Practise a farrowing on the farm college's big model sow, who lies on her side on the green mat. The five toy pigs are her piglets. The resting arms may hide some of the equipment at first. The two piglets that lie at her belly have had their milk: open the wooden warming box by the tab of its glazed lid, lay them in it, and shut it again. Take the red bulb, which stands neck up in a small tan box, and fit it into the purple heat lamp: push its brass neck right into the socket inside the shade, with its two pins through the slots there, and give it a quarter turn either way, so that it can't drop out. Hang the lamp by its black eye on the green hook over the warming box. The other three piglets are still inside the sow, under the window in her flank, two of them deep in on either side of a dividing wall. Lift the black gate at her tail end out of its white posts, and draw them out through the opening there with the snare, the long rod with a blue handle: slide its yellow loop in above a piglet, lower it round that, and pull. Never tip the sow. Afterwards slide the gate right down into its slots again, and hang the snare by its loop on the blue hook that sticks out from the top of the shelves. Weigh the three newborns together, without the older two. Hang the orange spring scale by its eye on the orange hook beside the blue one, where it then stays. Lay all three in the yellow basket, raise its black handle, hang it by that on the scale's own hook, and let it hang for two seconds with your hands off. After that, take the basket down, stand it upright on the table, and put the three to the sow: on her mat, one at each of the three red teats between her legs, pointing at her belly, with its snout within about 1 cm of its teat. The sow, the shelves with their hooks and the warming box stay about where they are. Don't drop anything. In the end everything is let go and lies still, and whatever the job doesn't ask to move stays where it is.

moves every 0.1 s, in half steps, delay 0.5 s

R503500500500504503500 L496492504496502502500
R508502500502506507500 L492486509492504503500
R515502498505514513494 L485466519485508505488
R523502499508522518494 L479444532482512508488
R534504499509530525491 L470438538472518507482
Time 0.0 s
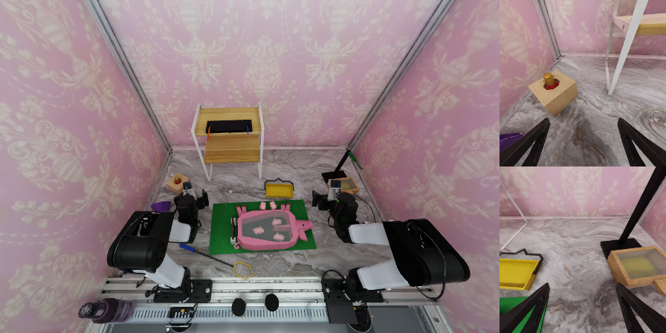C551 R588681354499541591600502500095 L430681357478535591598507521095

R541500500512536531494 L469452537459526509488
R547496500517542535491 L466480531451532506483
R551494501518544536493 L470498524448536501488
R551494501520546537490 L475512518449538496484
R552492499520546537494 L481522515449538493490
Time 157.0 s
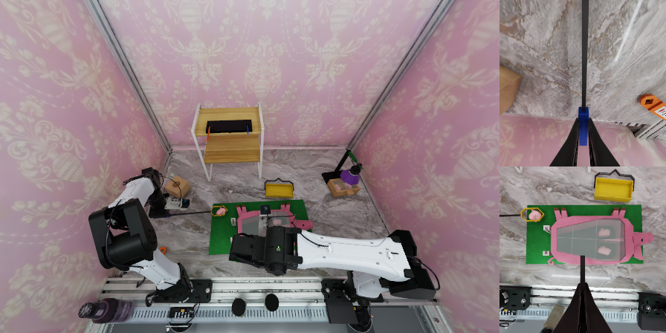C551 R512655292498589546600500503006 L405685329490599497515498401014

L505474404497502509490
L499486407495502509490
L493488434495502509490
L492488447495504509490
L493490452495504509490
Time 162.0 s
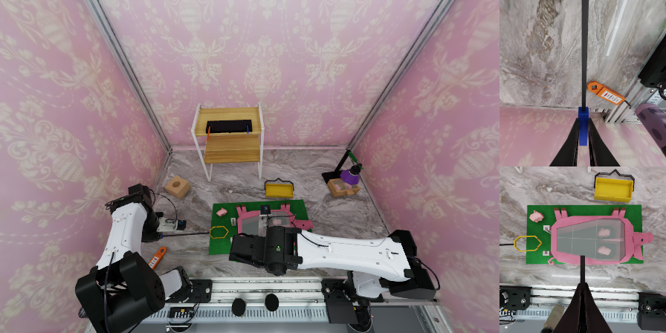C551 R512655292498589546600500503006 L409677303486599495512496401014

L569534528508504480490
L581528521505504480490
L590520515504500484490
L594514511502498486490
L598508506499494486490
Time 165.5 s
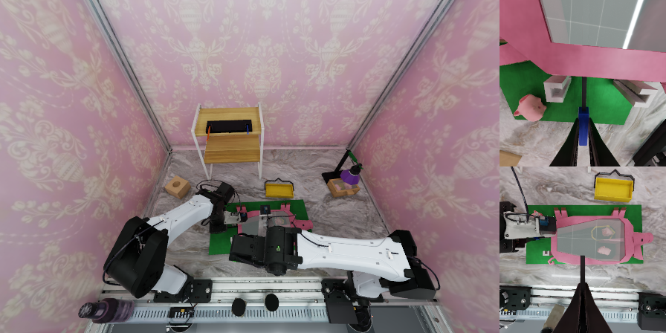C551 R512655292498589546600500503006 L469690315503600500511500401014

L523496508500500492490
L523496508501500493490
L519498506501500493490
L516498506
L516498506
L516498506
L516498506
L516498506
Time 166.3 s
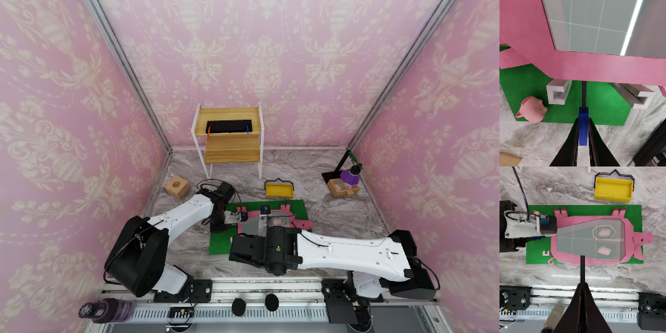C551 R512655292498589546600500503006 L470689316504600500511499401014

L516498506
L513500507
L510500507
L504500504
L503500503
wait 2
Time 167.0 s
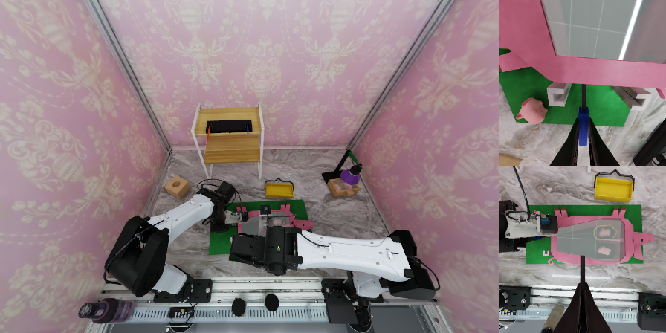C551 R512655292498589546600500503006 L471689316506600500510499401014

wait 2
L499506507500500503490
L496512507499500507490
L493522507499500513490
L490528505501500517490
L465520503502500515490
L439512501503498511490
L418506495503500508490
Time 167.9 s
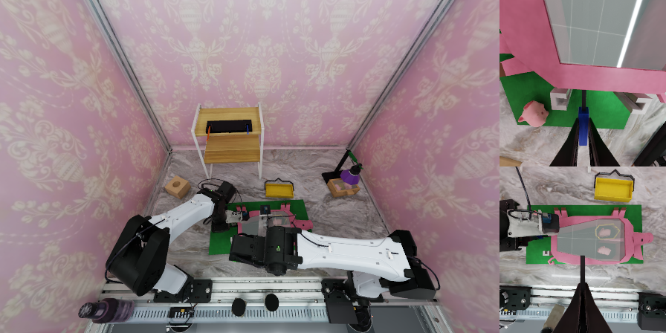C551 R512655292498589546600500503006 L472690316507600500511499401014

L406504487502502507490
L407496485503508506490
L410496485505510507490
L409498484502510507490
L410498482502510507490
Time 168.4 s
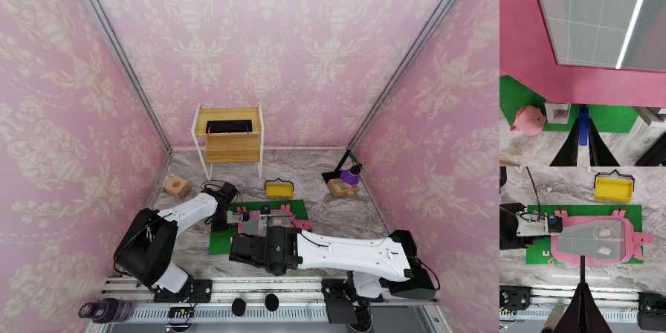C551 R512655292498589546600500503006 L469694317503600498512498401014

L409498481502510507490
L410498479503510508490
L409498481503510508490
L410498482503510508490
L410498482502510507490
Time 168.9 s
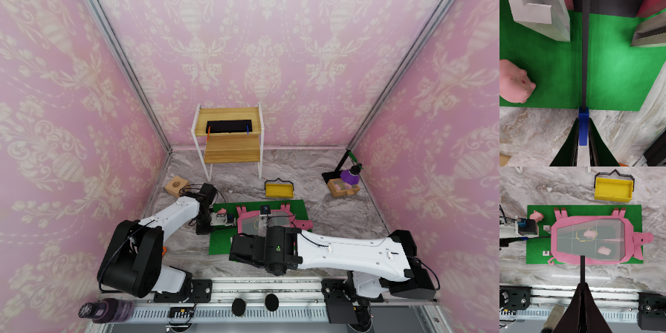C551 R512655292498589546600500503006 L454694315503600498510497401014

L412496484502510510490
L413492488502508510490
L413488491502506513490
L416476490502504515490
L420466492501504520490
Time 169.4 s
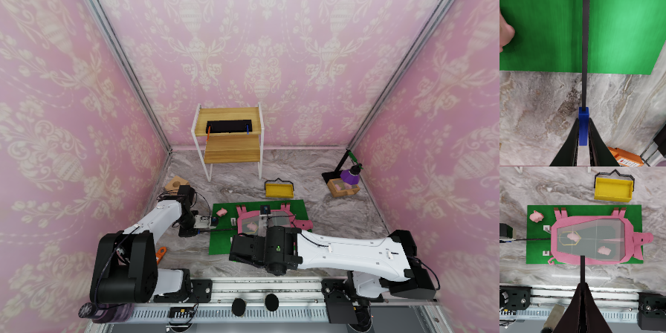C551 R512655292498589546600500503006 L438693313504600498507498400014

L427454484500502524490
L431448480500498527490
L439444466497496530490
L444444454495492528490
L458450439492490526490
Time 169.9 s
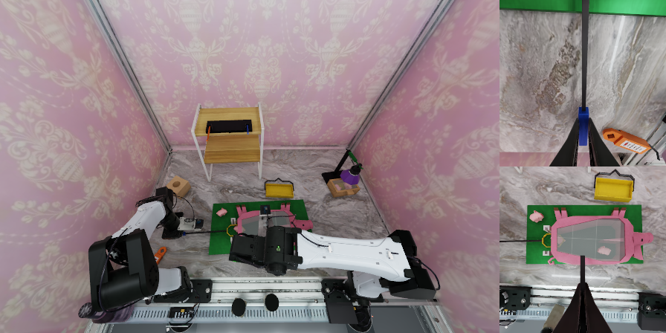C551 R512655292498589546600500503006 L423692311501600498506498400014

L472458425490490523490
L484464414489490520490
L488470410487490517490
L493486420485492513490
L494492427483492512490
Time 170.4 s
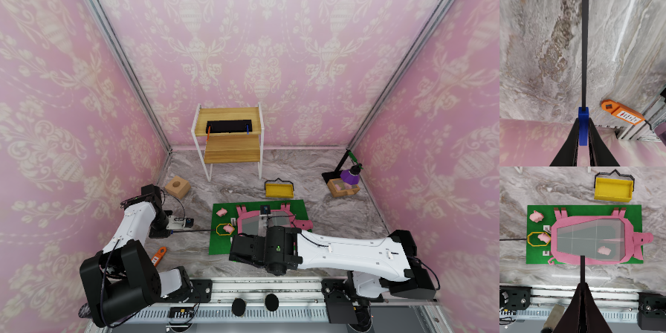C551 R512655292498589546600500503006 L413683309489599501509502400014

L496496431483492509490
L495494432486492509490
L495496444488494508490
L497498451488496508490
L497502453486496506490
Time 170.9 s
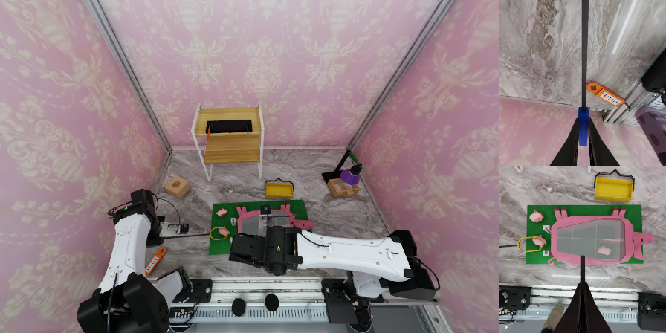C551 R512655292498589546600500503006 L410676300479598501515505401014

L497500453488496508490
L497500453488496508490
L497498453489496506490
L497500453489494506490
L496502458489496506490
